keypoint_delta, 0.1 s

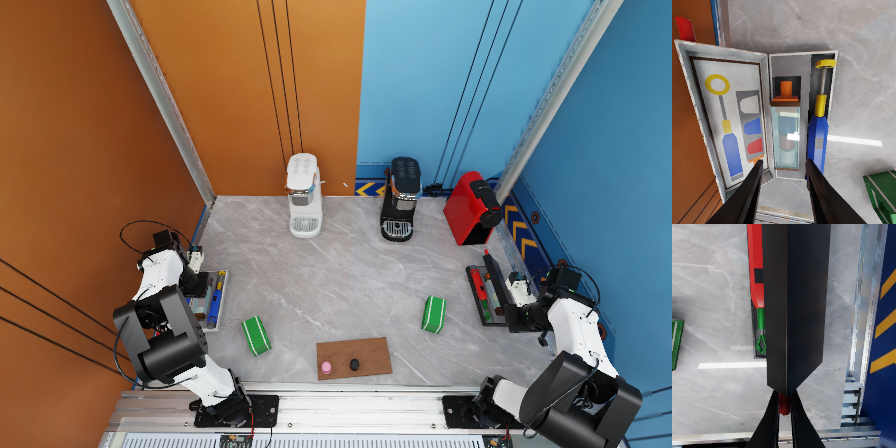R 478 796 323, 3 96 27, 100 -3 -1, 11. L -410 795 404, -12 98 14, 99 11 5, 44. Camera 877, 0 76 64, 100 0 0

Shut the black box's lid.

R490522499523501496501500495 L491488452462500505474486505
